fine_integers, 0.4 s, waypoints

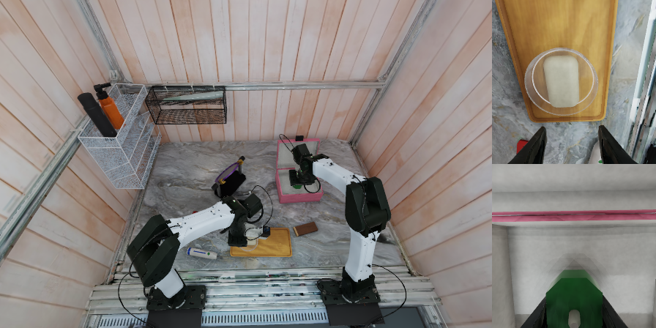R 438 -188 76, 33 0 -94, 3 -100 1, 45. L 181 80 74, 0 -6 -100, -100 6 0, 51. Camera -115 59 895, 63 -1 -78, -3 -100 -1
43804,-18844,7571,30961,460,5221,4548,18133,8002,7400,21254,-22581,600,5054

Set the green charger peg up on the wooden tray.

40585,-18058,11801,30488,396,5205,0,16288,14773,7185,20953,-24149,-652,5510
